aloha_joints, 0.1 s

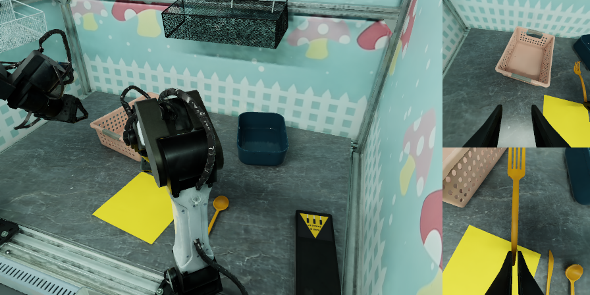R joints 45 91 53 -22 19 23, 305 -84 78, 57 10 -81, 25 -97 6, 6. L joints -40 65 56 -42 -30 -34, 284 176 207, 74 2 -67, 8 -100 5, 46. Camera -298 -460 656, 76 28 -59, 35 -94 0
[-0.705, 1.131, 0.977, -0.725, -0.516, -0.600, 0.51, 0.780, 1.580, 0.926, -0.383, 0.331, 0.407, 0.07]

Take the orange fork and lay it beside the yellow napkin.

[-0.762, 1.231, 1.110, -0.932, -0.525, -0.724, 0.50, 0.906, 1.564, 0.905, -0.311, 0.479, 0.578, 0.00]
